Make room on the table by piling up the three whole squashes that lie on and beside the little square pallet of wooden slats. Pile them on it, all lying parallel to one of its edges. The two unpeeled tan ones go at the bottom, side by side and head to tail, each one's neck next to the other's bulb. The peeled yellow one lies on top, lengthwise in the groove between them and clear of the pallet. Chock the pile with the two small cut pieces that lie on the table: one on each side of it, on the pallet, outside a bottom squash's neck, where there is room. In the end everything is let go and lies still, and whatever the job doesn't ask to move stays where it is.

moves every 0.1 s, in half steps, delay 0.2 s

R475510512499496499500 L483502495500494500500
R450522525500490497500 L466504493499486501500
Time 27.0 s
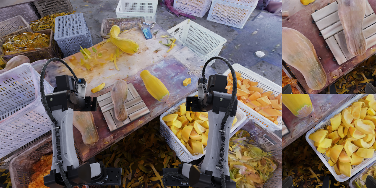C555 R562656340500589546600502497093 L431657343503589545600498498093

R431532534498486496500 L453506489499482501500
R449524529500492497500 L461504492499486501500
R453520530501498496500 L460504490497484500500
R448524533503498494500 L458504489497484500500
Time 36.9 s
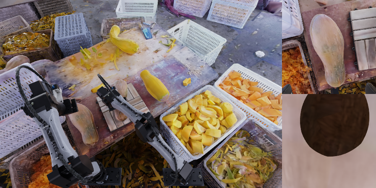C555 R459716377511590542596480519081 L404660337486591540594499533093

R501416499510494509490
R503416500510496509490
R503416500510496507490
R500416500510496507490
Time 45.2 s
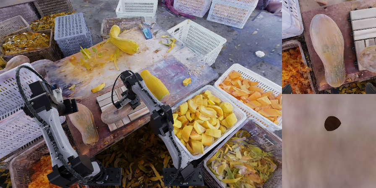C555 R476703369478598499437487577081 L404660337486591540594499533093

R474474484494496519490
R478478488495498517490
R483486489496498513490
R487494493496498507490
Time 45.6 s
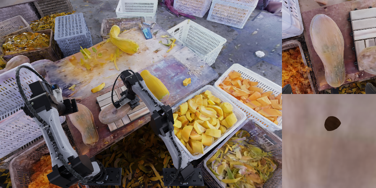C555 R474701368473596497438485577081 L404660337486591540594499533093

R491504495496498504490
R493512496494500503490
R493516496494500503490
R493516496494500503490
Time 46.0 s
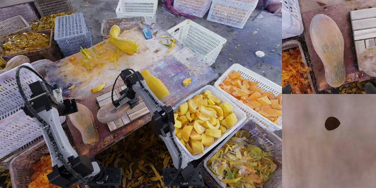C555 R473698368470595497438482576081 L404660337486591540594499533093

R493514496494500503490
R493514496494500503490
R493510496494500503490
R494510495494500503490
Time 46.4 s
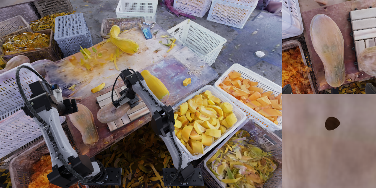C555 R473698368470595497438483576081 L404660337486591540594499533093

R494508495494500503490
R494508495494498503490
R494502495
R494502495
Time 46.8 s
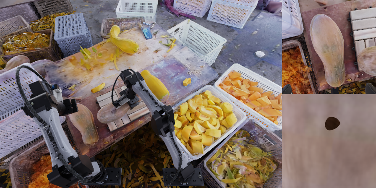C555 R473699368470595497438483577081 L404660337486591540594499533093

R494502495
R494502495
R489518498489498509490
R483534498484496515490
R479548499478496521490
R478564504476494524490
R476574505474494525490
R476576502474494525490
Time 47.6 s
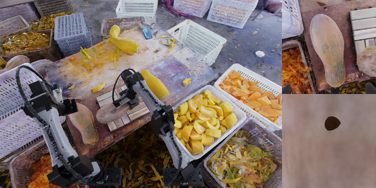C555 R472701368464593492439483577081 L404660337486591540594499533093

R480564495475494521490
R484554488481494515490
R487542485484494512490
R488534481486494509490
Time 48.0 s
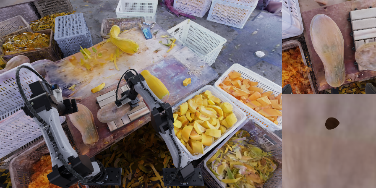C555 R471710371460591488440484578081 L404660337486591540594499533093

R488524481486494509490
R491528481486496509490
R494530480486496506490
R496536480487496505490
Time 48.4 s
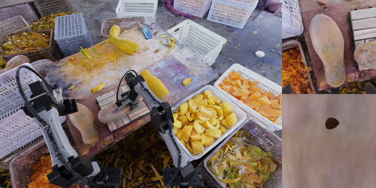C555 R471712372460591488439483577081 L404660337486591540594499533093

R498532482489496503490
R496526483490496505490
R496520483490496505490
R498518485490496502490
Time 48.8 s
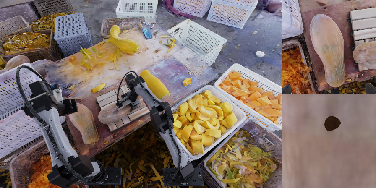C555 R471715371459590487439484578081 L404660337486591540594499533093

R499516486490498502490
R499516486490498502490
R499516486490498502490
R498516485492498500490
R498516485492498500490
R498516485490498502490
R501514487493498502490
R499514486492498500490
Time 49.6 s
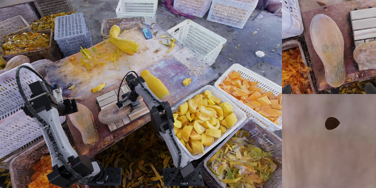C555 R471715372459590487439484578081 L404660337486591540594499533093

R499512486493498499490
R498508487
R498508490
R498508490
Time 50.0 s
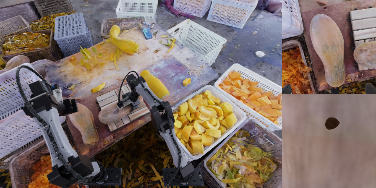C555 R471716372457589486440484578081 L404660337486591540594499533093

R498508490
R498508490
R498508490
R500508492
R498508490
R498506490
R500506492
R500506492
R500506492
R500506492
R498506493
R500506492
R500506492
R501506493
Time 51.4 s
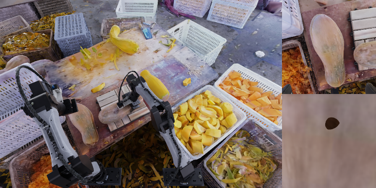C555 R471716372457589485440484578081 L404660337486591540594499533093

R501506493
R501504499499500499490
R503502503501500499490
R503500503501500499514
R503502503501500499513
R503500503501500499512
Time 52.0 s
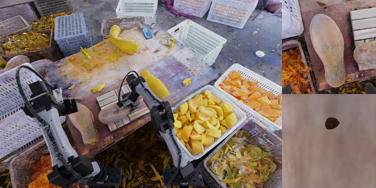C555 R471716372457589485440484578081 L404660337486591540594499533093

R524516527511504488500
R535522535514506485500
R535522535514506485500
R547494538514506485500
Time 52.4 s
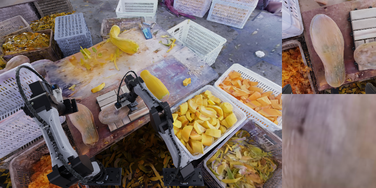C555 R467713367452585479438484577093 L404660337486591540594499533093

R557468541512506487500
R573432542514508488500
R584414545515508489500
R578454542514510485500
R568496527508508480500
R554538515499506475500
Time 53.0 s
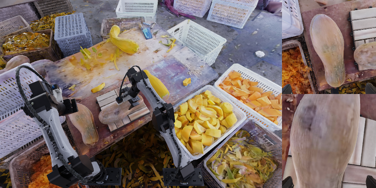C555 R471695371446583486441474576093 L404660337486591540594499533093

R545542517502504474500
R541538521505506477500
R538540527508506477500
R536542525506506479500
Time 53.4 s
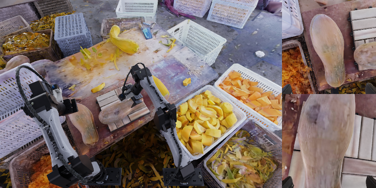C555 R474695370447583484441477577093 L404660337486591540594499533093

R531534526508504480500
R528530523508504483500
R523524519506504484500
R518518513505502488500
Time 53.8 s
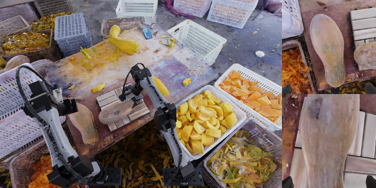C555 R475698371451586484440480578093 L404660337486591540594499533093

R510510509504502493500
R504506504
R501504501
hold
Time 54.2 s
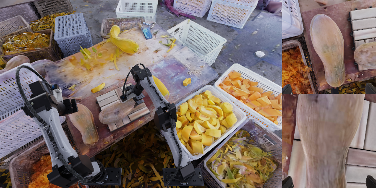C555 R478700373455588488440480578093 L404660337486591540594499533093

hold
R497498497
hold
hold
R499494499
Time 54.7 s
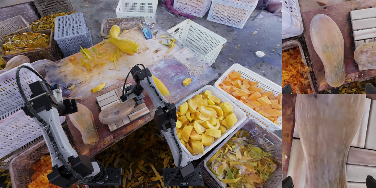C555 R478701373456589487440481578093 L404660337486591540594499533093

R499494499
R499494499
R515492511497514500500
R532488521496530499500
R547486532494544497500
R554474539497550497500
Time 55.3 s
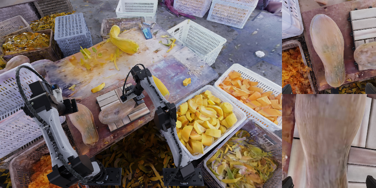C555 R479701374456589487442482579093 L404660337486591540594499533093

R551454545504552498500
R548448542506554500500
R550452538506554500500
R553458537504554501500
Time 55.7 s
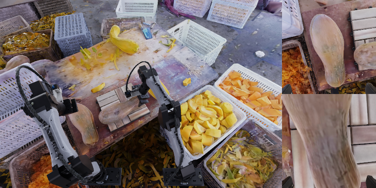C555 R488702379456589493464490593093 L404660337486591540594499533093

R555462540504556501500
R557462541504556501500
R555462540506556503500
R555460540506556503500
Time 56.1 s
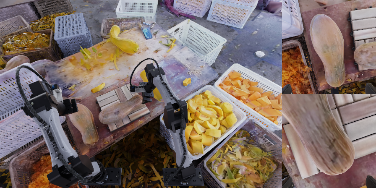C555 R497701383456590502490493599093 L404660337486591540594499533093

R557460536506554505500
R557458539507554507500
R560460539507556507500
R560460539507556507500
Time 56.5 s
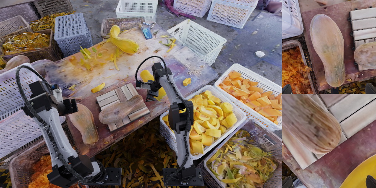C555 R507700386457590511516496599093 L404660337486591540594499533093

R560460539509556508494
R560460539509554508494
R560460541510554507495
R561460543510556507500
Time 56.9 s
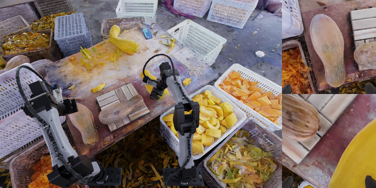C555 R516699389459589520542499591088 L404660337486591540594499533093

R561462543510556507500
R564464543512556508500
R564466545513556507495
R566466547513556507495
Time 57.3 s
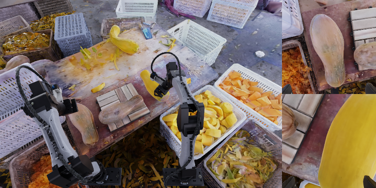C555 R526698394463588529564501577087 L404660337486591540594499533093

R566466550514556505495
R567466551514556502500
R569470552514556502500
R569474555516558501500
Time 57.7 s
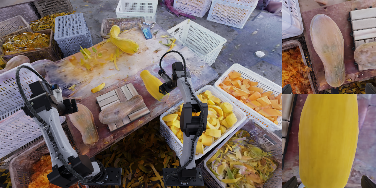C555 R534699398469588537580503560081 L404660337486591540594499533093

R569480558514558499495
R570488559513558498495
R571498562511558497495
R572506566513558495500
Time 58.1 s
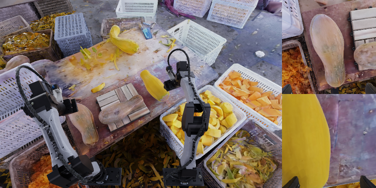C555 R544698403479587545593503538077 L404660337486591540594499533093

R572510569514558494500
R574510568515558492500
R574508570518560489500
R572506569519560488500
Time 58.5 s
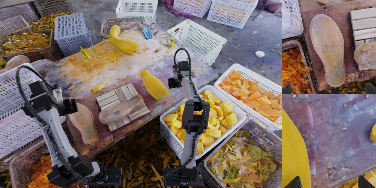C555 R554703410494587548599501510074 L404660337486591540594499533093

R571508568521560486500
R571510565521560486500
R571510562522560485500
R569510558523558483500
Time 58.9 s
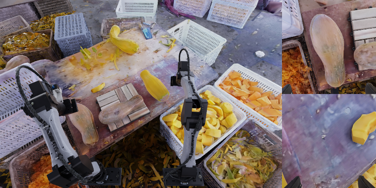C555 R561708416509586550599497488074 L404660337486591540594499533093

R553498546521544486500
R547496540522540485500
R543492539522538485500
R543492542522538485500
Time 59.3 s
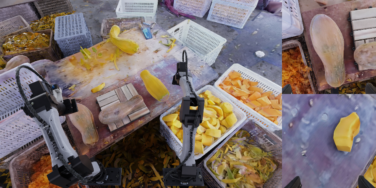C555 R569714421526584548593492464074 L404660337486591540594499533093

R534490537519530488500
R531492531519526488500
R528490526516524488500
R528488529518524489500
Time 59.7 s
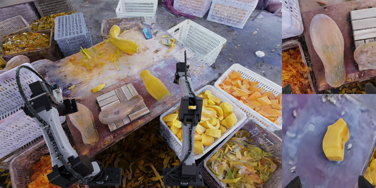C555 R574717424535581547587490452074 L404660337486591540594499533093

R525492529516524488500
R524494524516522488500
R522494523516522488500
R519490520515518489500
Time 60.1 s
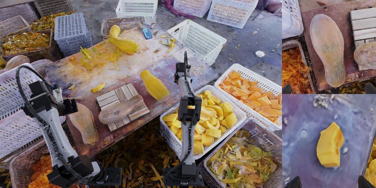C555 R576718426542578546582490444074 L404660337486591540594499533093

R514484523514514491500
R509480522514510491500
R506478520512508492500
R506482514510508493500
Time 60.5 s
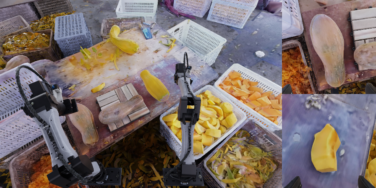C555 R578719426545577546579489440074 L404660337486591540594499533093

R505482515510506493500
R503486514508506494500
R499492510507502495500
R497496506
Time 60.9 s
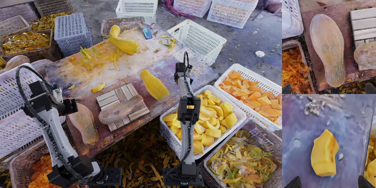C555 R579717427548575546577489438074 L404660337486591540594499533093

R497500503
hold
R501504496
hold
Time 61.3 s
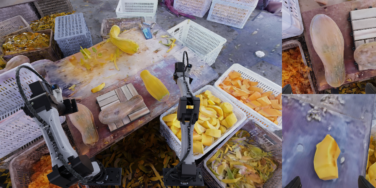C555 R579717429549573548577490437074 L404660337486591540594499533093

hold
hold
R500494500
R500492500
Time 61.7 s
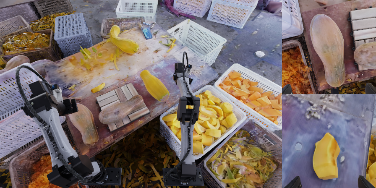C555 R579718428549573547577489437074 L404660337486591540594499533093

R500492500
R509516517
R516542533503500500500
R516544533
R514564523
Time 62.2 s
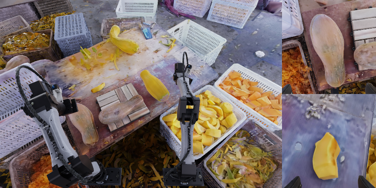C555 R579717429549572548577490437074 L404660337486591540594499533093

R513568515
R515558516
R516552512
R516540504499500501495
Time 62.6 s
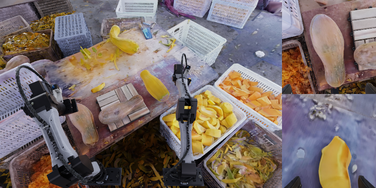C555 R579726434549572549577490437074 L404660337486591540594499533093

R513524507501500501495
R510518504499498501492
R510522501499498501492
R508522500496498502492
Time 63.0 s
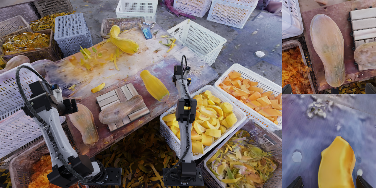C555 R580728435550571549577491437067 L404660337486591540594499533093

R507522501497498503492
R506520500497498503492
R501516499499498501492
R499514499497498500492
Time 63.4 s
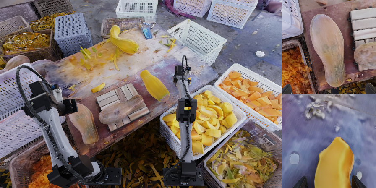C555 R582729435549572549577491437054 L404660337486591540594499533093

R496514499497500500492
R494514497496500502492
R494512497496500502492
R497512494496500502495
